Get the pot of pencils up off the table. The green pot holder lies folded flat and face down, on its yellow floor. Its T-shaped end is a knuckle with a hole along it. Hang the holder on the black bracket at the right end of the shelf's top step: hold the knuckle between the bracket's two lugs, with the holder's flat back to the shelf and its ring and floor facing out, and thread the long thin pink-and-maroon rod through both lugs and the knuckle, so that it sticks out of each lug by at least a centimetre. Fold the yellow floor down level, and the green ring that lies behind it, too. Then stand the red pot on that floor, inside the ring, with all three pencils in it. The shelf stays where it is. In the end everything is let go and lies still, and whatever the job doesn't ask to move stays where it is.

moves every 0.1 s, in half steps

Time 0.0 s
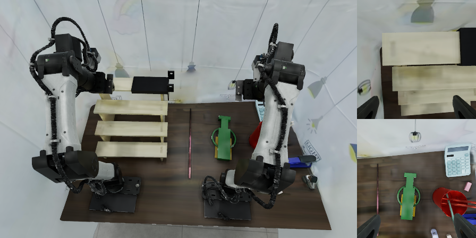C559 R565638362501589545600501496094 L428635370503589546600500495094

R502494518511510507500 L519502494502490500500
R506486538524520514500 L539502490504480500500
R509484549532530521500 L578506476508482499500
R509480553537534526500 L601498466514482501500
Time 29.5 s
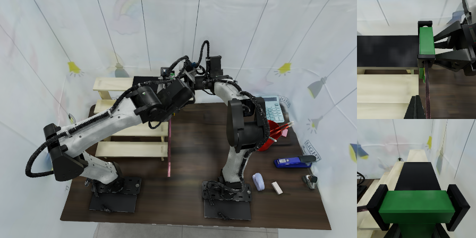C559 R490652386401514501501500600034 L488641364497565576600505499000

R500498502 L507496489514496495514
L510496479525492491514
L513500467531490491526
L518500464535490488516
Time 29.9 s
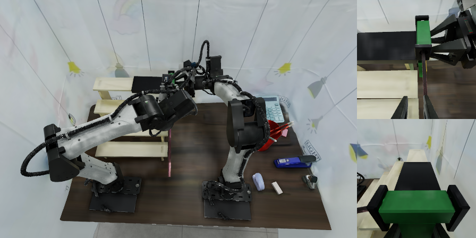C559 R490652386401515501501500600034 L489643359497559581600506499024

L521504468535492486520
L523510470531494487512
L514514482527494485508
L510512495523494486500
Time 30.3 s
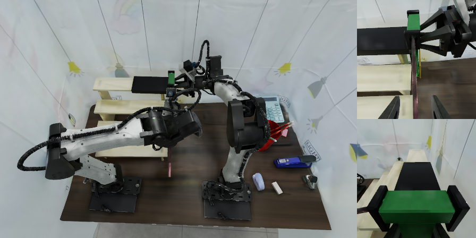C559 R490652386401515501501500600034 L493647353499550586600506498041

L500518502517492488500
L500518502515494490500
L500510502511494491500
L502502502509496491500
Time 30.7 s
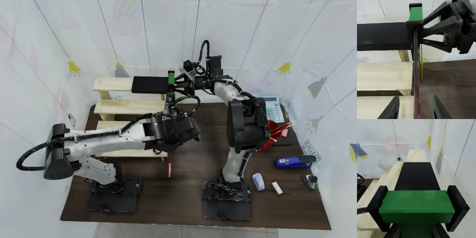C559 R490652386401515501501500600034 L492651354497547588600506499042

L504492502509496489500
L502492502509496491500
L502494500507498491500
L502496500507498493500
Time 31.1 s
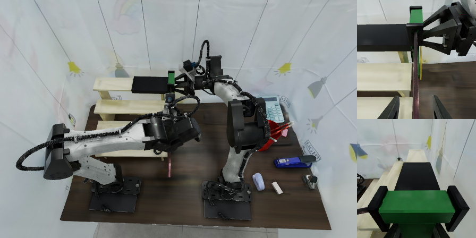C559 R490652386401515501501499600034 L492650354498546589600504500042

L500496500505498493500
hold
hold
hold
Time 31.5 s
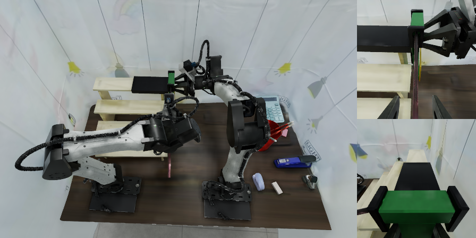C559 R490652387401515501501499600034 L492650354498544590600502501042

hold
hold
hold
L504500504508500499500
L509498507516500496500
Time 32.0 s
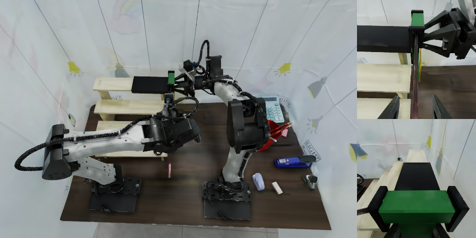C559 R490652387401515501501499600034 L492650354498542591600501501042

L507508507518502498494
L501514506516502502494
L500506504512502503500
L504496504508502501500
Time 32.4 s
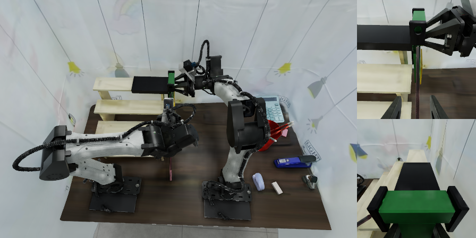C559 R490652387401515501501499600034 L492653354499536593600501501036

L506490503504502500486
L504492502502502502486
L502496502502502504492
hold
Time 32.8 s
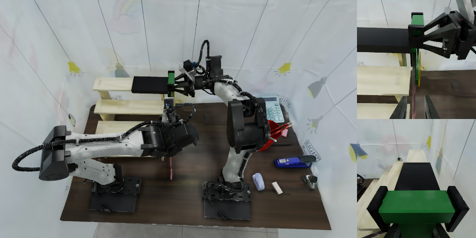C559 R490652387401515501501499600034 L492652355499535594600500501023

hold
hold
L500500500498500502489
L500500500498500500489
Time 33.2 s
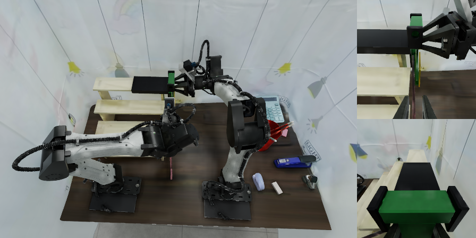C559 R490652387401515501501499600034 L492652355499534594600501500015

L500500500498500500494
hold
hold
hold
L500500500500500500488
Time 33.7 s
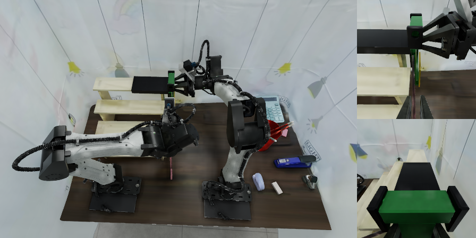C559 R490652387401515501501499600034 L492652355499534594600501500007

L500500500500500500488
hold
hold
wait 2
L498500496494500503500
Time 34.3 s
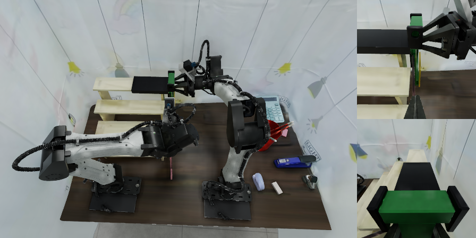C559 R490652386401515501501499600034 L492652355499534594600502500000

L495502492488500503500
L497496490482502504500
L501494492480502500500
L501494492476504500500
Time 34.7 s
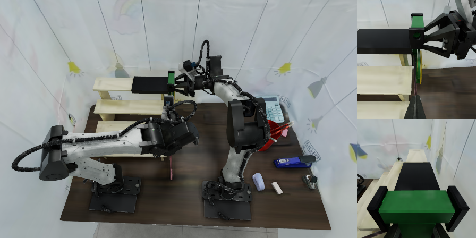C559 R490652386401515501501499600034 L492650354499539592600503500000

L501496492474504503500
L501498492474502503500
L499498494474502503500
L500502496472502505500
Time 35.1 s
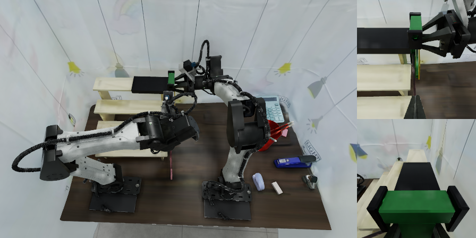C559 R490652386401515501501499600034 L492646353501548588600502498000

L500502496472502505500
L502500498474500505500
L502500498474500503500
L502500500478500502500
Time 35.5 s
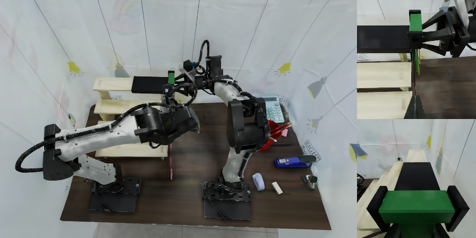C559 R490652386401515501501499600034 L492643353501556583600502497000

L502500500480500502500
L504502500484500502500
L504504502486500501500
L504508502490500501500
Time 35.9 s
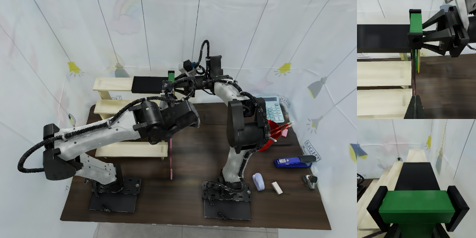C559 R490652386401515501501499600034 L491641353502560580600501497000

L504510502492500501500
L506510501494500501500
L506508501494500501500
L506508503
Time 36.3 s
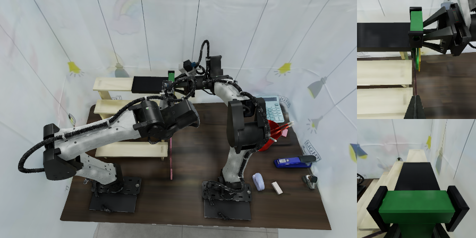C559 R490652386401515501501499600034 L491642353501562579600502497000

L506506503
L504504502
hold
hold
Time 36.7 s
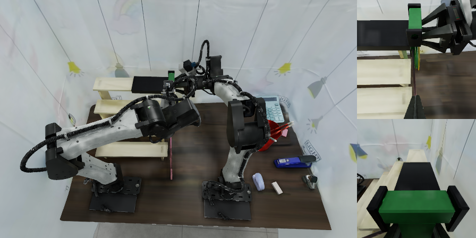C559 R490652386401515501501499600034 L492643353501563577600502497000

hold
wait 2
L507506509519494492514
L514510517537488484509
L513540513551486483517
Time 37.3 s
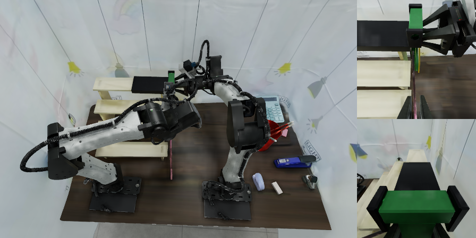C559 R490652386401515501501499600034 L492646354499559581600502500012

L510556503558488482509
L508564497559492484518
L508564495559492484512
L506554501551494483511
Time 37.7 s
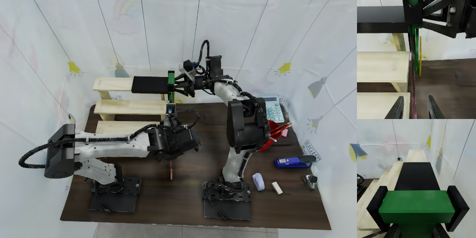C559 R490652386401515501501499600034 L492663352498540592600503501032

L505548508541494486505
L502538516529494491500
L500532518521496494500
L498520516518496494500
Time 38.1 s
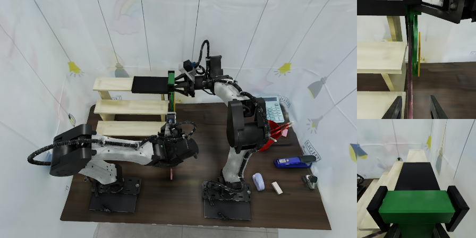C559 R490652386401515501501499600034 L493671354499530595600501501035

L494516517514496497500
L492514517510496499500
L485518514508496503500
L485516510506496503500
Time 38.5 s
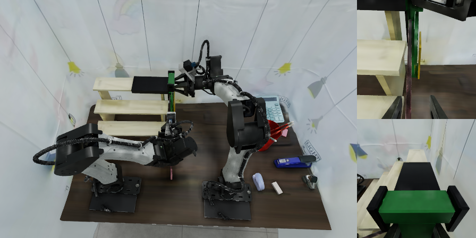C559 R490652386401515501501499600034 L493674356498528596600500502035

L486512503506498503500
L488506501
L488506499
L486506499
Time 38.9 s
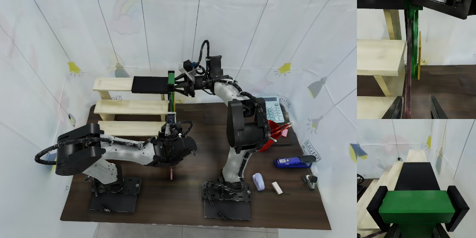C559 R490652386401515501501499600034 L493674356498527596600500502035

L486506499
L488504499
L492498501
L496496500
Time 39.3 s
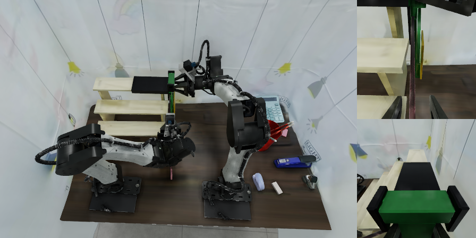C559 R490652386401515501501499600034 L492675356498526597600501502035

L496498500
hold
hold
hold
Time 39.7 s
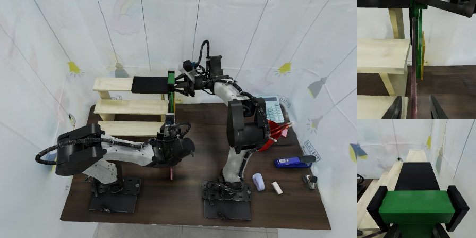C559 R490652386401515501501499600034 L492675356497525597600501503035

hold
L500500498498500500487
L498500498498500500487
L498500498498500500481
